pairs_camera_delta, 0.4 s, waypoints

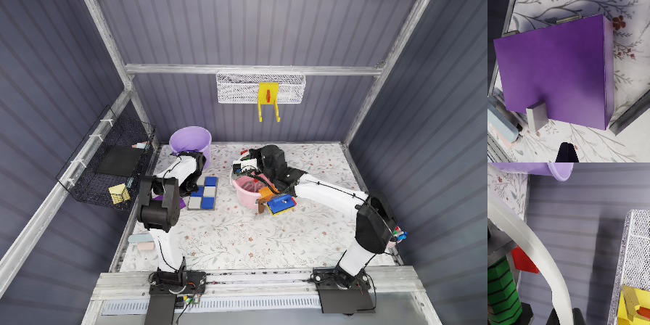R 33 -42 817, -42 -47 78, -12 -82 -55, 9. L -288 151 887, -53 62 58, 72 -3 69, 0. Camera 878, 1 -64 -76

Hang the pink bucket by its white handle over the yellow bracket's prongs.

R: position x=+12 y=+15 z=-20 rotation rx=+9.9 ry=-1.8 rz=+3.5 grip=-2 | L: position x=+0 y=+0 z=+0 rotation rx=-0.1 ry=+0.0 rz=+0.0
